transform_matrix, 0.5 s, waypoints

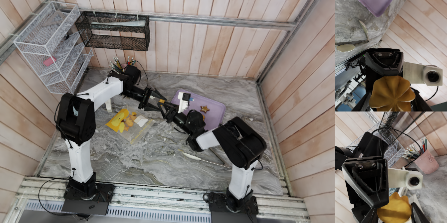R 363 24 190, 61 78 11, 64 -40 -66, 41. L 351 26 204, -21 -94 -28, 56 -35 75, 52. Camera -113 -22 842, 56 2 -83, 7 -100 2
right matrix: 0.470 0.638 0.610 0.363 -0.475 -0.400 0.784 0.024 0.744 -0.658 0.115 0.190; gripper: 0.041
left matrix: 0.802 0.559 -0.211 0.351 0.001 -0.354 -0.935 0.026 -0.597 0.750 -0.285 0.204; gripper: 0.052

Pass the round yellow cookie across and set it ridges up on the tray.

right matrix: 0.451 0.645 0.617 0.363 -0.494 -0.396 0.774 0.023 0.744 -0.654 0.140 0.198; gripper: 0.039
left matrix: 0.806 0.571 -0.157 0.366 0.050 -0.329 -0.943 0.039 -0.590 0.752 -0.294 0.202
